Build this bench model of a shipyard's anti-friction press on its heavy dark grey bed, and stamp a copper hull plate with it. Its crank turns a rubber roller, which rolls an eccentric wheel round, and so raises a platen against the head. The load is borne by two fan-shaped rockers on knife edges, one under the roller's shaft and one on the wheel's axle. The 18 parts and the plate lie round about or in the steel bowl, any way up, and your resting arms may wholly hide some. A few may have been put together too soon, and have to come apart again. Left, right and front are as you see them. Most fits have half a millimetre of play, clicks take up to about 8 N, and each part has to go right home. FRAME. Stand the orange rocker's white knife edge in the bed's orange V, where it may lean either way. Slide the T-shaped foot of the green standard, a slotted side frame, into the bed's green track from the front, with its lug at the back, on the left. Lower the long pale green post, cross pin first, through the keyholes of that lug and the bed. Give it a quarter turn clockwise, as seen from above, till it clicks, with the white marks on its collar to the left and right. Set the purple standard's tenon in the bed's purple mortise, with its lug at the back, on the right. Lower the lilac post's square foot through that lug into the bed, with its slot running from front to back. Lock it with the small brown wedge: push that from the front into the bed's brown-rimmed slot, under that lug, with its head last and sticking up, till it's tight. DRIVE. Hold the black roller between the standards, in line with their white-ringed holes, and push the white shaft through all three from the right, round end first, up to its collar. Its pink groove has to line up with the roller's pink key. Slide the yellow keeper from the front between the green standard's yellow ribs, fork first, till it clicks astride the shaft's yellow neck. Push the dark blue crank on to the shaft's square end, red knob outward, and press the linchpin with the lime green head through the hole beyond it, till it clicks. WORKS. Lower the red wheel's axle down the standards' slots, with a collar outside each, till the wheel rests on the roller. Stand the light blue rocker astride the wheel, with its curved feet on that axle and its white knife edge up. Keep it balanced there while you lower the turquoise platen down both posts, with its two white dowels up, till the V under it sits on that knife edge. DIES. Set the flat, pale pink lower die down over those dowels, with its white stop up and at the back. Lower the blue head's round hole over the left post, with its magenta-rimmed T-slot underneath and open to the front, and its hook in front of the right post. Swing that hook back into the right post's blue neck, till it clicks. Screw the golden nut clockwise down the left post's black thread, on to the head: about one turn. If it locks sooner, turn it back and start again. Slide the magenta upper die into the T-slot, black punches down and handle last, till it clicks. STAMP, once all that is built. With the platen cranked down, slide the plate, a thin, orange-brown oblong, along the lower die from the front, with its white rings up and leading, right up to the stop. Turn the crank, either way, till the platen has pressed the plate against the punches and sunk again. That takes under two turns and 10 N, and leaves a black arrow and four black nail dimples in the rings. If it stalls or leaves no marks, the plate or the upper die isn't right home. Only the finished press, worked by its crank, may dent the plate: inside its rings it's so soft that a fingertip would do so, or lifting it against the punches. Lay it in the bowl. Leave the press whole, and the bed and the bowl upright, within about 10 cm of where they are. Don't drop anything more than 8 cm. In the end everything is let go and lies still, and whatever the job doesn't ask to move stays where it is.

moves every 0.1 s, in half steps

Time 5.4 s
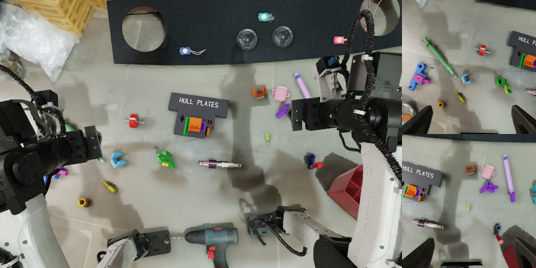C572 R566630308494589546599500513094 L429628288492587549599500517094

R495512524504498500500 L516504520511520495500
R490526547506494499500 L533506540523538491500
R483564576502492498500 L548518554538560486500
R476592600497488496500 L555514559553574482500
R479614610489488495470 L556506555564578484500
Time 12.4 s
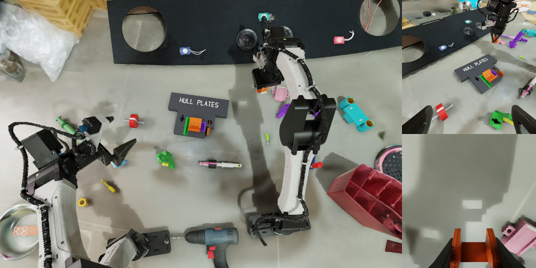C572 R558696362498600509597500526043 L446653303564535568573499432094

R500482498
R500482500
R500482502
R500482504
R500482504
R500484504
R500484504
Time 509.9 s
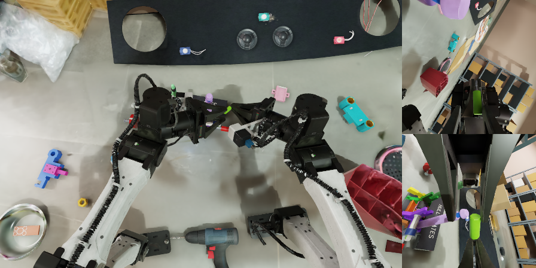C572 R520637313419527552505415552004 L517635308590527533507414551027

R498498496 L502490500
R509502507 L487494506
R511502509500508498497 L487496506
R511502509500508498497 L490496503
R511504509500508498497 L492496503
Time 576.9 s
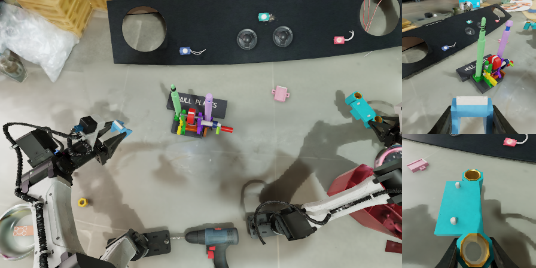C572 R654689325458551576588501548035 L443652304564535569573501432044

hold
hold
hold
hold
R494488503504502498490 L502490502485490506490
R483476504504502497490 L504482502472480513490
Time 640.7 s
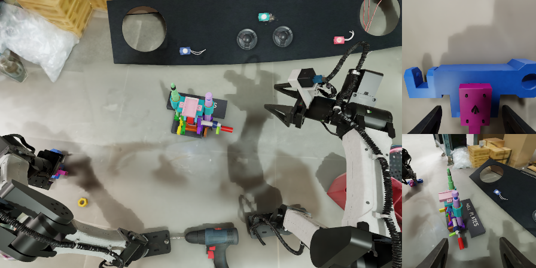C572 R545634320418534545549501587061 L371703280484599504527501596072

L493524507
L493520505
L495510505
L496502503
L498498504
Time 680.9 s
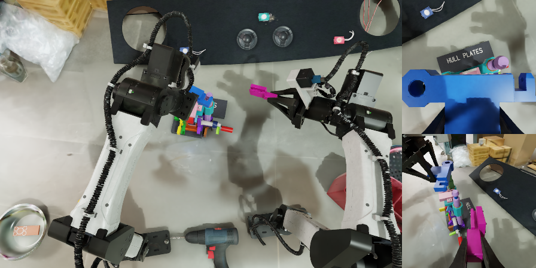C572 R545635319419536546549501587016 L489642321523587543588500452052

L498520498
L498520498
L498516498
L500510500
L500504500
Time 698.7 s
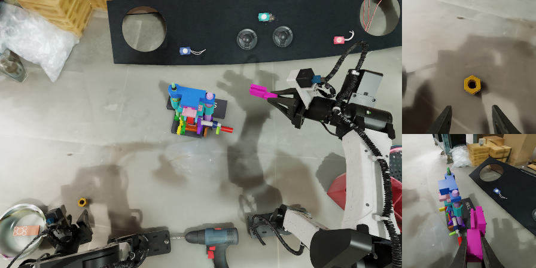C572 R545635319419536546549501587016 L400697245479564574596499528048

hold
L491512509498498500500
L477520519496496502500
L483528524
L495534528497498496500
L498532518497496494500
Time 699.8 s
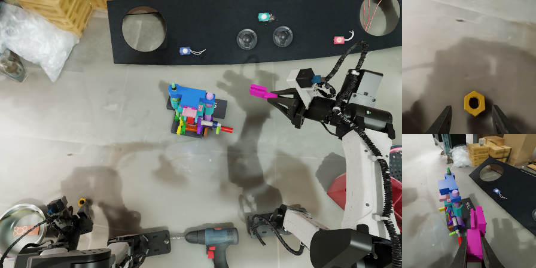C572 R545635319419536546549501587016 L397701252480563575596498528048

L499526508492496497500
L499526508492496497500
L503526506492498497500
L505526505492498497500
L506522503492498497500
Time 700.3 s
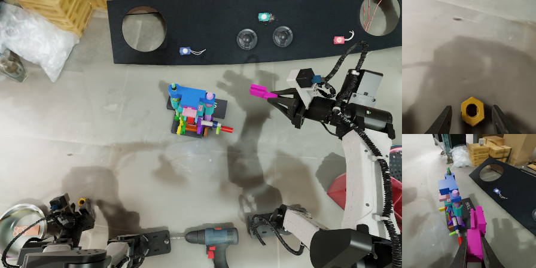C572 R545635319419536546549501587016 L398704254481563576596497527048

L504518498492498497500
L502516496492498497500
L502516496492498497500
L502516496492498497500
L502514496492498499500
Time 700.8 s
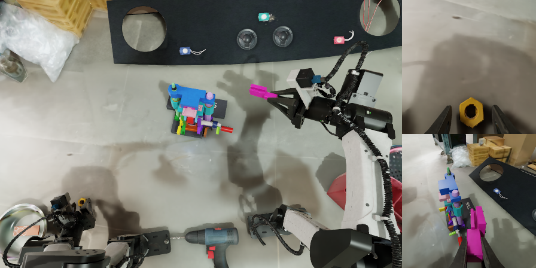C572 R545635319419536546549501587016 L398704254481563575596497527048

L502512496492498499500
L502510496
L500506498
hold
hold
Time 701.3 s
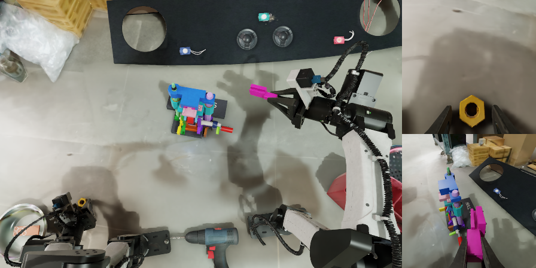C572 R545635319419536546549501587016 L398706254480566573596497528048

hold
hold
L502498500502500500460
L502498500502500500460
L500498500502500500472
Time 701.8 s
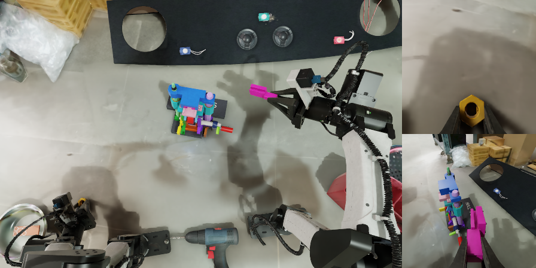C572 R545635319419536546549501587016 L398706254480566573596497528027

L500498500502500500474
L500498500502500500474
L502498502502500500474
L506494501500500496490
L510490501501500494490
L514482500501500490490
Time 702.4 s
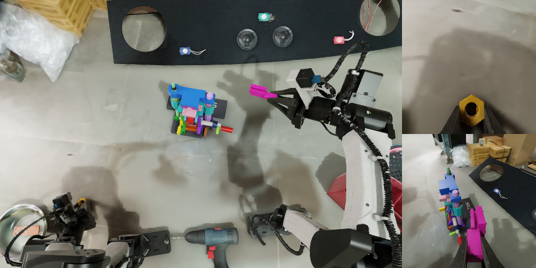C572 R545635319419536546549501587016 L398706254481566573596497528027

L516474500501500490490
L512454501501500492490
L506438503
L490434501502500502490
L482440502501500506490
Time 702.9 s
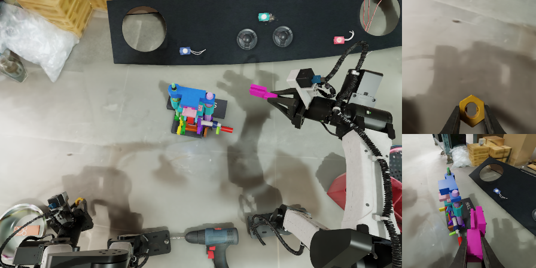C572 R545635319419536546549501587016 L399698254480566573596497528027

L490462501
L494474501
L496480502
L494480501
L492480501
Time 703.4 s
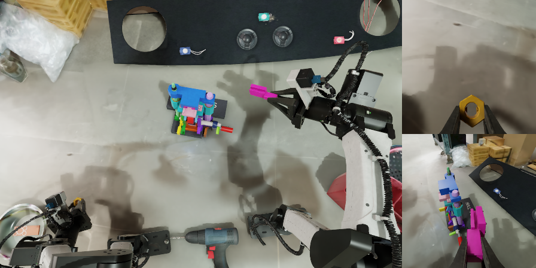C572 R545635319419536546549501587016 L399697254481566573596497528027

L492478501
L492482501
L496488502
L502496502
hold
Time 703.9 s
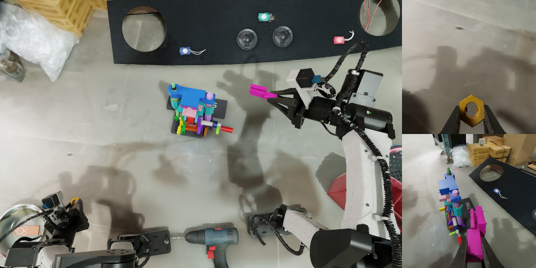C572 R545635319419536546549501587016 L398695254480566573596497528027

hold
hold
hold
L526492505494500487490
L553486511487500472490
L579462528476508467490
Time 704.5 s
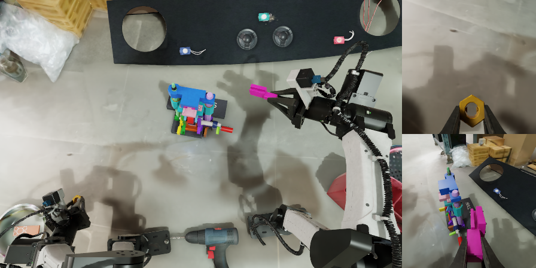C572 R545635319419536546549501587016 L402691256485567572596493526027

L594450538466512466490
L597440548459516473490
L593440550454516480490
L583444550451510488490
L570446551452504498490
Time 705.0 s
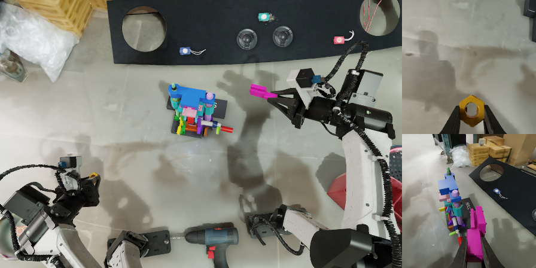C572 R545635319419536546549501587016 L421674273506580560599489504027

L562446554457496507490
L553444561464488516490
L550444571471480521490
L547440578481472526490
L546436586495464528490
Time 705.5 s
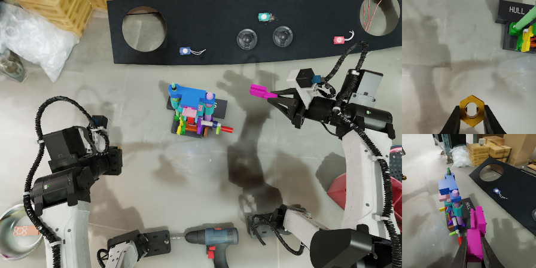C572 R545635319419536546549501587016 L441658290505587548600497496027

L543432592505458527490
L545432596515452524490
L546430602522448521490
L550430605528446518490
L553430609533446514490
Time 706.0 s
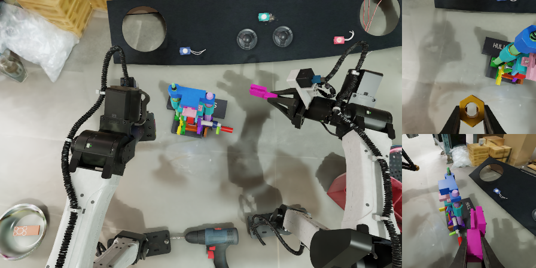C572 R545635319419536546549501587016 L461643309492582556599503510027

L557434610535448510490
L561438612535452508490
L558450606534458506490
L554462601530466506490
L533488577523474507490
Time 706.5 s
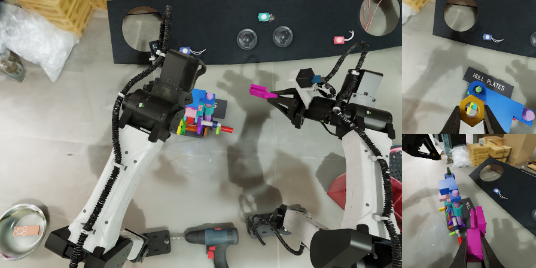C572 R545635319419536546549501587016 L480632328484573567597497526027

L517506560519478508490
L497520540513484510490
L492522535513486510490
L490524531511488509490
L489528527511488511490
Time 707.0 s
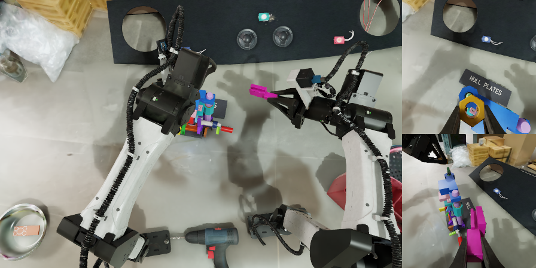C572 R545635319419536546549501587016 L482636330482572567596497529027

L487522527511488511490
L487516525511490511490
L487506525513490510490
L487502525513490510490
L487500523513490510490
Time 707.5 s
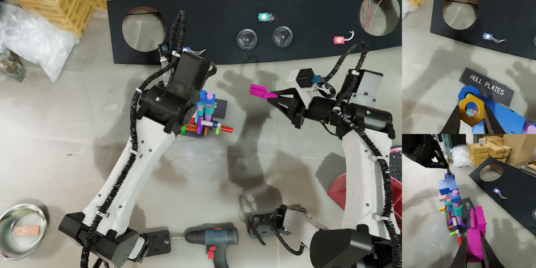C572 R545635319419536546549501587016 L482639330482573566596498529027

L487498523513490510490
L487498523513490510490
L485498522513490510490
L487498521511490509490
L490496517509492507490
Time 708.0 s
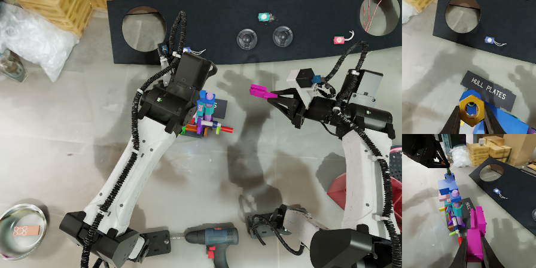C572 R545635319419536546549501587016 L481638332479570568595499531027

L493496511507494505490
L497502508
L500506504
L502506502
L502508500
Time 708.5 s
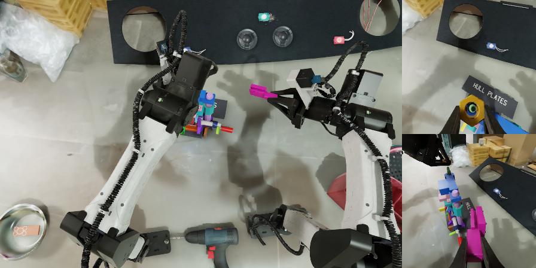C572 R545635319419536546549501587016 L480638333476567570594500533027

L502506500
L502504498
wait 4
L500502500
hold
L502502500500502500490
hold
L502502498
L502500498500504502490
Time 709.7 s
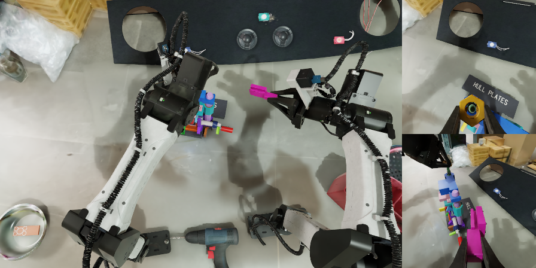C572 R545635319419536546549501587016 L480639333475568569594500533027

hold
L504496498
L504496498
L504496500
L502494500
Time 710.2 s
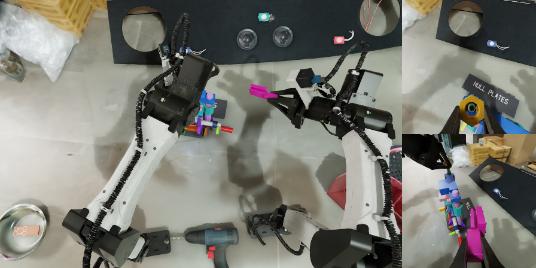C572 R545635319419536546549501587016 L480639333475568569594501533027

L500492500
L500494500
L500494498
L500494498
L500494498
L500496498
L500496498
L498496498
L500496500
L502498502502500496490
L500498500
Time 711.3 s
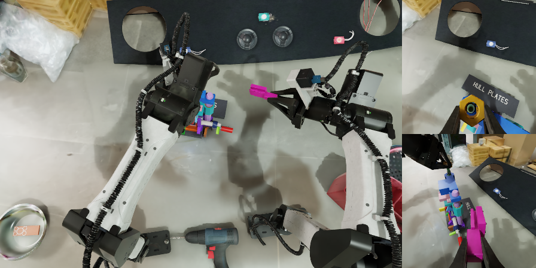C572 R545635319419536546549501587016 L481639334476568569595501532027

L500500500
L498500498
L498498498504500497490
L498500498
L498500500
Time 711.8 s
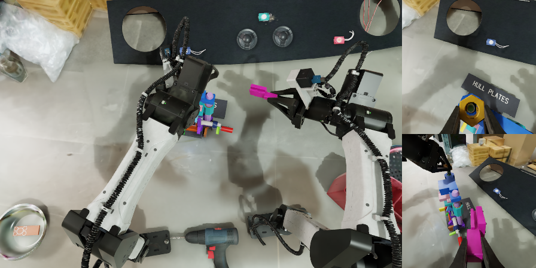C572 R545635319419536546549501587016 L481642333477568569595501531027

L500500502
L500500502
L500502502
L504502502504502498490
L509502507504516498490
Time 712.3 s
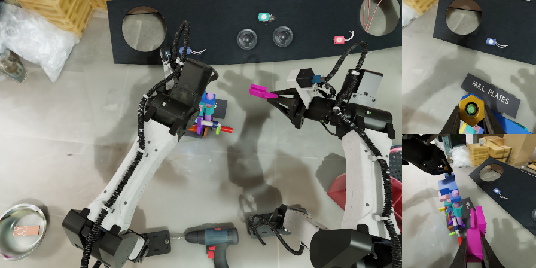C572 R545635319419536546549501587016 L481643333477567570595501531027

L515502510504528498490
L521500507502552498490
L528496505504572497490
L530500500502584496490
L531504496500590498490
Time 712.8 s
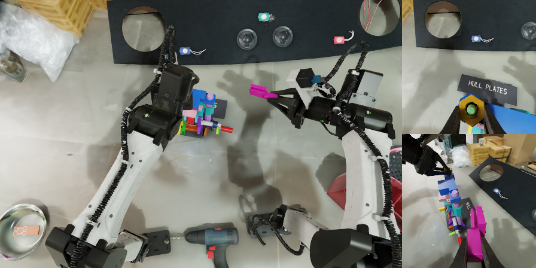C572 R545635319419536546549501587016 L481645333499567574600501501027

L529508491500590498490
L528514485498592498490
L526516481496592498490
L525520475494592499490
L522522470492590499490
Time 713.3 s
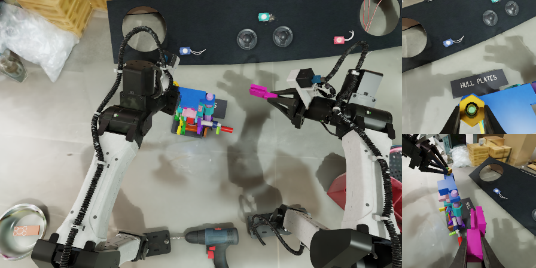C572 R545635319419536546549501587016 L480644332534566567589501454027

L522524470490590497490
L520524472486588496490
L518526468485588494490
L515526463483582494490
L511526463481578492490
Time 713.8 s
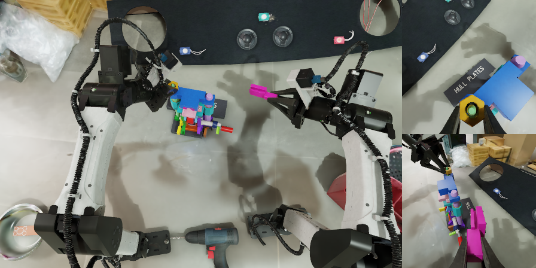C572 R545635319419536546549501587016 L480644332559567544558503418027

L508524465481568492490
L506522466481560492490
L506520468481550492490
L503520474481542492490
L502518486483528492490
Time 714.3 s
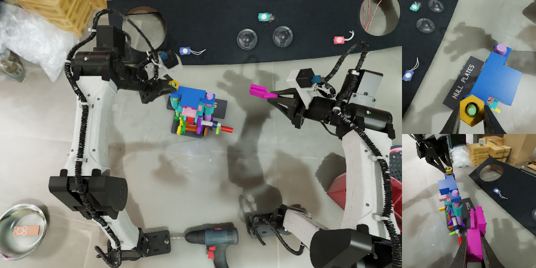C572 R545635319419536546549501587016 L481645333569568523529504404027

L498516496485518490490
L499516494485510490490
L499516494485504490490
L499516494485502490490
L499516494485500490490
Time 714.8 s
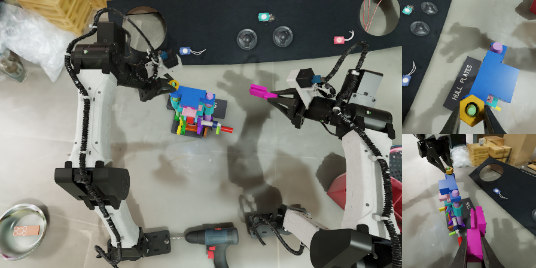C572 R545635319419536546549501587016 L481645333570568520523504403027

L498514496485500490490
L498514496485500490490
L498514496487500492490
L498514496491500495490
L498514496492500499490
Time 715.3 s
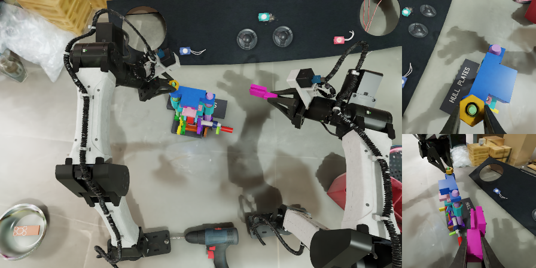C572 R545635319419536546549501587016 L481645333574565517523499403027

L498514496494500501490
L498512496494500503490
L498512496496500503490
L498512498496500503490
L498512498
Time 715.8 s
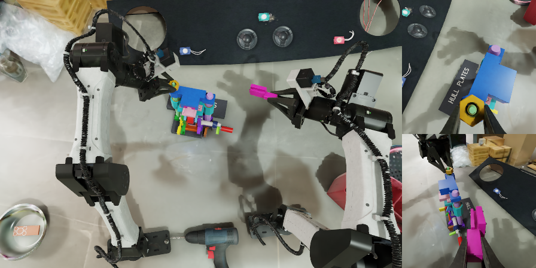C572 R545635319419536546549501587016 L481645333574565517523498403027

L498512498
L498512498
L498512498
L496512498
L496512498
L496512498
L498502500498500502490
L500490500500500498490
L500490502502500498524
L500492502502500498524
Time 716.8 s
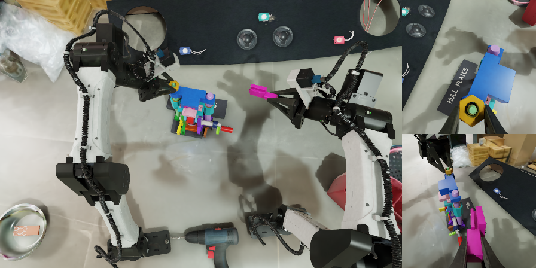C572 R545635319419536546549501587016 L480646333574566515523496403039

L500492502502500500521
L506476501507500495500
L508460501513500494500
L510454501513500492500
L506450517514480500500
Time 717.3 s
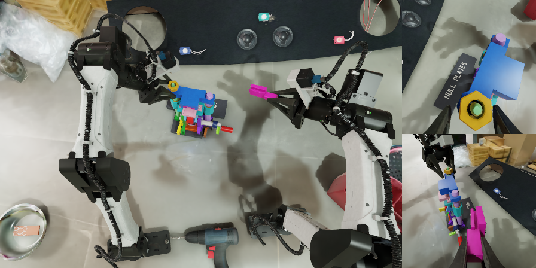C572 R545635319419536546549501587016 L479650333572568513524493403050

L502446534513458510500
L492444533506428521500
L488440531502406531500
L487446521496392530500
L481452520495384528500
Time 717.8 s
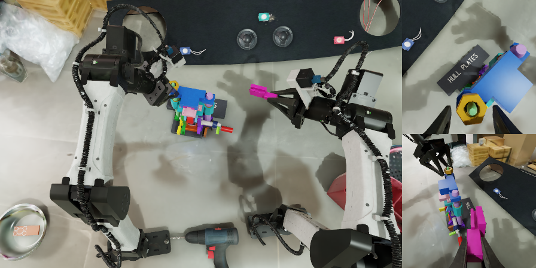C572 R545635319419536546549501587016 L480646332549581532561493421050

L477458525496378520500
L472464529500374514500
L472462531511370505500
L472454531522370499500
L470444531539370497500
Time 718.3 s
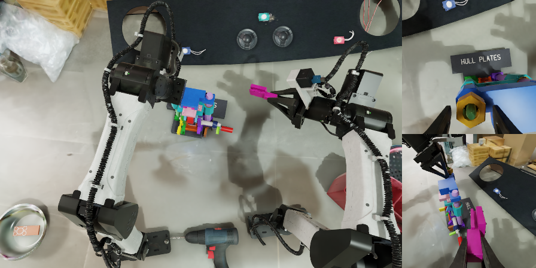C572 R545635319419536546549501587016 L480647332511589544597500476050

L468436530553372496500
L469438524562378502500
L470440518568384506500
L474446517565398510500
L476452513561412511500
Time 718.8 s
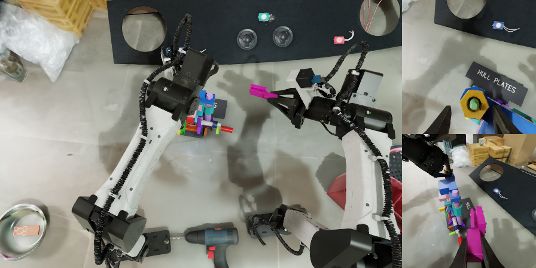C572 R545635319419536546549501587016 L480645331472576558593507536050

L478464515553428512500
L480480514542440515500
L482484512536450517500
L485476510534454516500
L492474513531464514500
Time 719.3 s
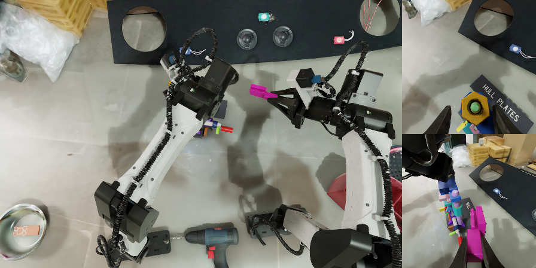C572 R545635319419536546549501587016 L480646332450564558579506561050

L498478514527472511500
L495480509521480511500
L493478507519486508500
L493472507517490508500
L493472507517492506500
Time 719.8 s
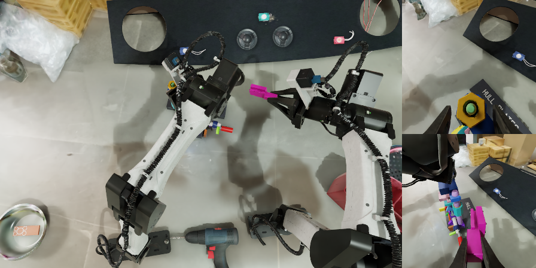C572 R545635319419536546549501587016 L480647333444560557574505567050

L495472507515492506500
L495474507515492506500
L497476508513494506500
L495486505509496505500
L498494504505498505500
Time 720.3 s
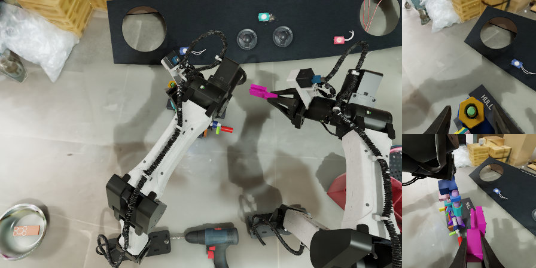C572 R545635319419536546549501587016 L480644334441555559572503569050

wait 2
L502504502
L502504500
L502504500
L502504500
L502504500
L502504500
L500504500
hold
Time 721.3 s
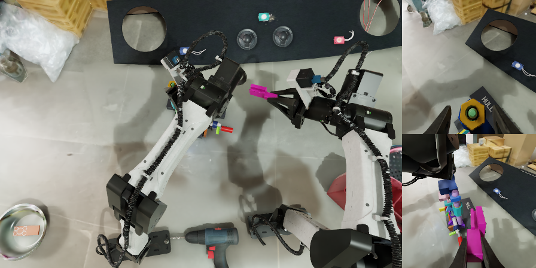C572 R545635319419536546549501587016 L479643334440554559572503570050

L502504500498500500471
L502502500498500500471
L502502500498500498484
L500502500498500498494
L500502500498500498494
L500502500498500498494
L508498513502512496504
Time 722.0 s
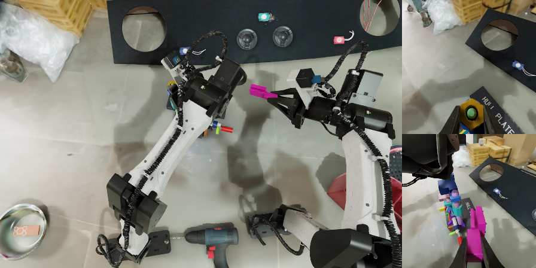C572 R545635319419536546549501587016 L479644334440554559572503569028

L517496526505522495500
L521492527505538495500
L525490525505550493500
L531488524507562491500
L534486522505572491500
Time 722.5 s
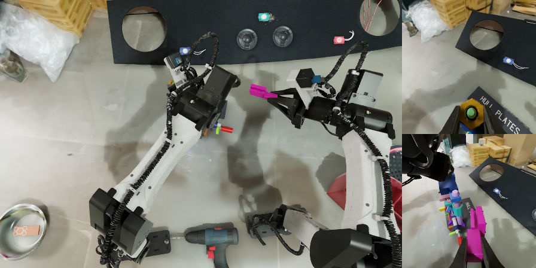C572 R545635319419536546549501587016 L480644335452552570584506553028

L536488518503582490500
L537488515503590494500
L537492507503594494500
L538496503502596496500
L537498496502596498500
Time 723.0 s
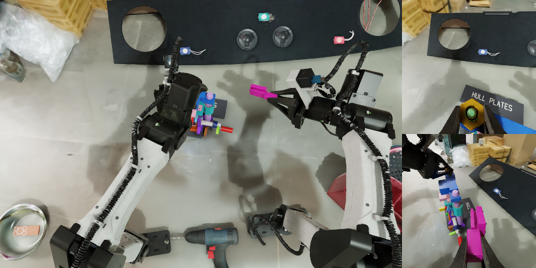C572 R545635319419536546549501587016 L481644335489555583599503512028

L537502490500596498500
L536504484502596498500
L535506478502596498500
L531508474502594498500
L530512469502594498500
